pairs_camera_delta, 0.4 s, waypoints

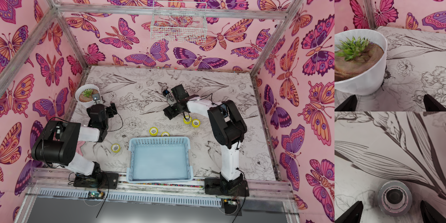R 24 -7 1017, -34 14 93, 75 -56 36, 81. L -354 -35 955, -27 -57 77, 96 -22 18, 92. Camera 893, 1 -52 -86

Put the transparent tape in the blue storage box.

R: position x=-4 y=-2 z=+13 rotation rx=+1.4 ry=-0.3 rz=+1.0 grip=+1
